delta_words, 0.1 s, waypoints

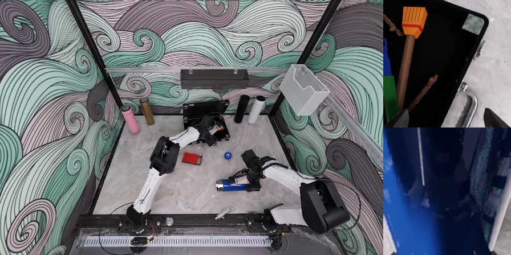R 298 843 312, 0 100 1, -4 -1 100, 65. L 126 815 607, 45 81 38, 56 7 -82, 76. Camera 876, 0 76 65, 100 1 0

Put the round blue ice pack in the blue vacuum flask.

R left 3 near 1 tipnear 1 tipleft 1 close 14 L right 25 up 15 near 39 tipnear 1 cw 7 close 1
